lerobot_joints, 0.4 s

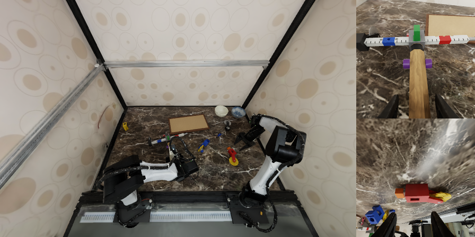R joints -19 116 84 -78 -18 43, 294 -350 68, -20 41 -89, -92 -40 2, 45. L joints -68 97 47 -32 -57 -79, 236 97 82, 81 23 -54, 27 -96 -2, 50. Camera -55 64 799, 63 -1 -77, -1 -100 0
{"right_j1.pos": -19.3, "right_j2.pos": 115.7, "right_j3.pos": 83.8, "right_j4.pos": -78.1, "right_j5.pos": -18.2, "right_j6.pos": 43.3, "right_grip.pos": 47, "left_j1.pos": -68.2, "left_j2.pos": 96.9, "left_j3.pos": 46.5, "left_j4.pos": -31.8, "left_j5.pos": -56.8, "left_j6.pos": -78.8, "left_grip.pos": 53}

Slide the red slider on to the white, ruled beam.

{"right_j1.pos": -19.2, "right_j2.pos": 115.6, "right_j3.pos": 84.1, "right_j4.pos": -78.0, "right_j5.pos": -18.3, "right_j6.pos": 43.0, "right_grip.pos": 46, "left_j1.pos": -64.5, "left_j2.pos": 97.7, "left_j3.pos": 45.2, "left_j4.pos": -25.2, "left_j5.pos": -55.1, "left_j6.pos": -72.9, "left_grip.pos": 53}
